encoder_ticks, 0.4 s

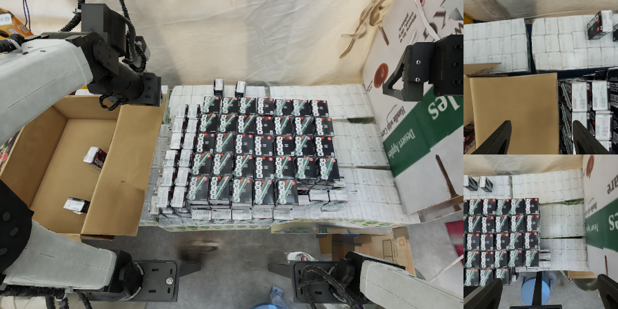R joints -13 77 98 -84 -6 -11, 275 -278 392, 46 -1 -89, -2 -100 0, 94. L joints 0 98 75 -40 2 3, 413 222 208, 44 -3 -90, -7 -100 1, 61. Camera 44 3 642, 43 1 -90, 1 -100 -1
1899,2924,3158,1097,1983,1925,94,2047,3164,2897,1589,2069,2081,61

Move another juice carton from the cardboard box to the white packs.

1899,2924,3158,1097,1983,1925,94,2130,3057,2822,1529,2117,2181,62
